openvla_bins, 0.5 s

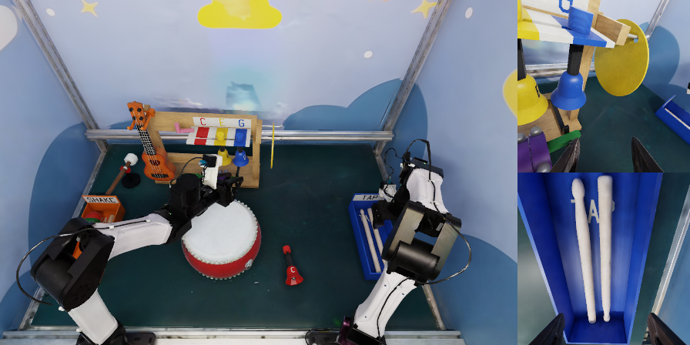R 398 164 901, -2 66 75, 100 1 2, 76. L -75 18 880, 64 -45 62, 76 27 -59, 48. Camera 893, 1 -64 -77

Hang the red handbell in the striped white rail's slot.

132 109 115 136 130 127 255 167 165 114 58 125 136 129
